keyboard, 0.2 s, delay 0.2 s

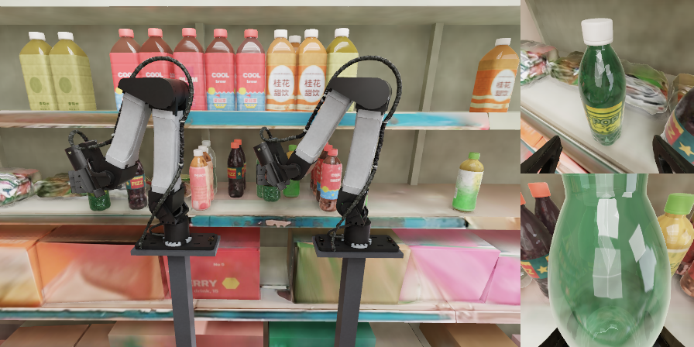R 39 266 917, -4 24 97, 100 0 4, 63. L -507 261 838, -47 22 85, 88 3 48, 86. Camera 391, 0 28 96, 100 0 0

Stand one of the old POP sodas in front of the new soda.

R> a4 f8 w12 q1 l1 x41
